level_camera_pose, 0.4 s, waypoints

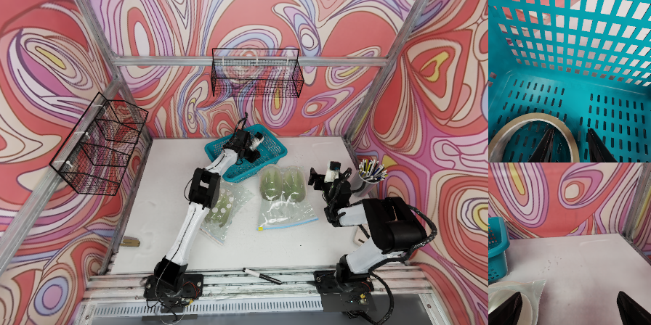R 354 735 556, 3 16 99, 100 4 -3, 90. L 72 835 741, 55 67 49, 68 -3 -73, 31. Camera 862, 1 77 63, 100 -1 0
R589684389503516599600504497090 L518709435555567549568497427031

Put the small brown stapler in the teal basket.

L509674420555564553570499429032
